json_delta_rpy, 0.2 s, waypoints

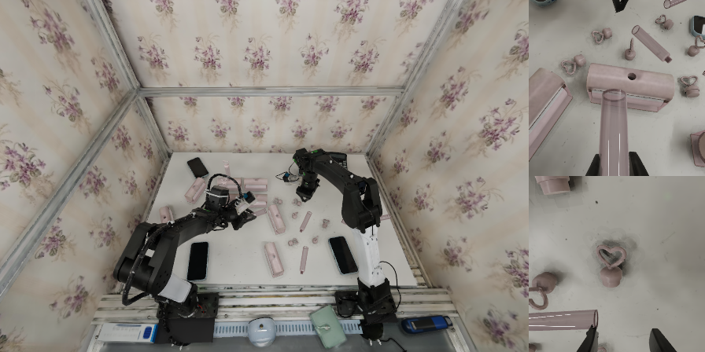R 406 -147 72, -1 -4 -100, 84 -54 2, 39. L 301 88 100, 29 -76 -58, -91 -40 6, 20. Camera -133 56 875, 63 -2 -77, -2 -100 1

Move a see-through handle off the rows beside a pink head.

{"right": {"position": {"x": 0.9, "y": 18.9, "z": -8.6}, "rotation": {"roll": 2.0, "pitch": -0.1, "yaw": -0.6}, "grip": 0.42}, "left": {"position": {"x": -12.6, "y": 4.5, "z": -11.1}, "rotation": {"roll": -1.3, "pitch": -4.3, "yaw": 3.8}, "grip": 0.16}}
